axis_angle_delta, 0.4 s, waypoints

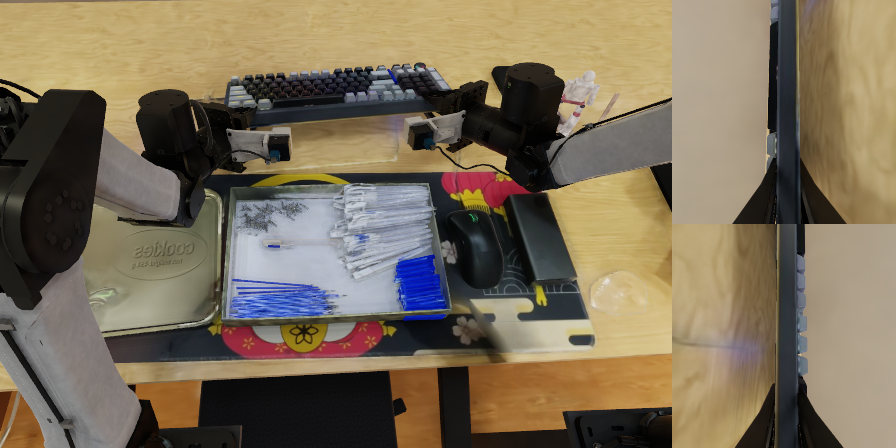R 523 -83 59, 75 58 -32, 37 4 93, 19. L 492 209 62, 84 -45 -32, -37 -4 -93, 18. Camera 20 100 575, 47 -4 -88, -4 -100 2

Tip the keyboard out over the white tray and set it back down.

right position: -4.2 -0.1 12.3; rotation: 0.18 -0.93 -0.33 11.3; gripper: 0.5
left position: -4.1 -0.2 11.2; rotation: -0.05 -0.95 -0.31 12.5; gripper: 0.5
